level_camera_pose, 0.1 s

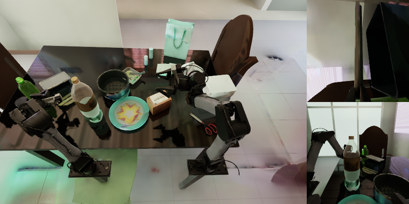R 37 581 526, -99 -14 2, 1 1 100, 92. L -628 768 600, -6 15 99, 6 99 -14, 8. Camera 897, 2 82 57, 100 -2 0
R509645381401486502501501600092 L343692400494515599506599486008

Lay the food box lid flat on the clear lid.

R509645381401486502501501600091 L343688400494512599503599488000
